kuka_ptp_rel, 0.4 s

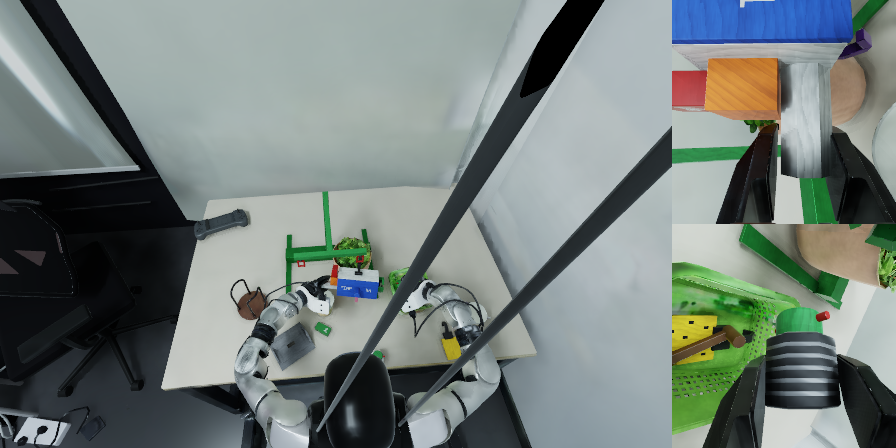R joints -49 -68 29 13 -16 -18 47, 387 -208 140, 65 33 -69, 58 38 72, 40. L joints -62 49 -53 28 9 -26 -15, 410 48 134, 62 -72 -31, -38 8 -92, 24. Camera -59 41 1023, 62 -3 -78, -6 -100 -1

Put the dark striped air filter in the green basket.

R: PTP_REL {A1 -14.41, A2 7.20, A3 8.10, A4 13.63, A5 -5.27, A6 -2.45, A7 15.12}
R: GRIP(0.0)
L: GRIP(0.0)
